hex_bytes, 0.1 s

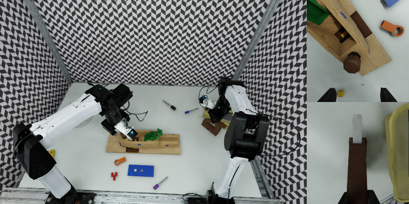R 326 700 473, 0 100 -1, 76 1 65, 22. L -147 640 382, 6 99 8, -64 10 -76, 55. Camera 817, 1 76 65, 100 -1 0

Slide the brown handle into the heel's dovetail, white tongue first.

82379F7ED7F07FC756FFF8017E486B7D28028176B4
